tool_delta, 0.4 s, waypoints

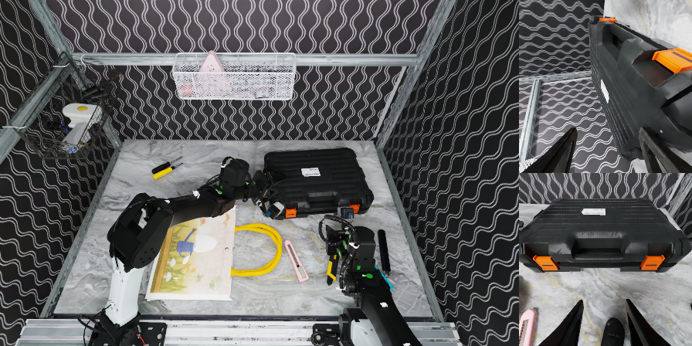R 235 794 414, -8 48 87, 100 1 8, 45. L 61 752 548, 85 36 39, -33 93 -15, 67. Camera 891, 0 78 62, 100 0 0

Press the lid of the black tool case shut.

R500500500500500499501 L504529514496500499501
